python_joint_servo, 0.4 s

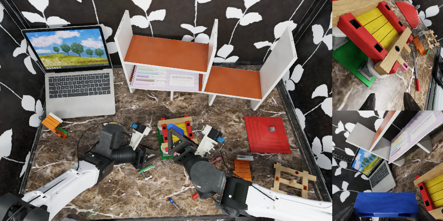R joints 66 75 39 22 43 68, 260 -7 237, 91 36 -19, 4 -55 -84, 73. L joints -24 81 32 2 43 -9, 249 73 101, 19 -83 -52, -60 -52 61, 37. Camera 22 40 818, 49 -2 -87, -3 -100 1
right.servo_j([1.148, 1.306, 0.682, 0.382, 0.749, 1.189])
right.gripper.move(0.073)
left.servo_j([-0.411, 1.420, 0.559, 0.042, 0.753, -0.152])
left.gripper.move(0.037)

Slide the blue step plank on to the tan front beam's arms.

right.servo_j([1.335, 1.496, 0.556, 0.341, 1.108, 0.820])
right.gripper.move(0.059)
left.servo_j([-0.415, 1.525, 0.567, -0.004, 0.738, -0.198])
left.gripper.move(0.038)
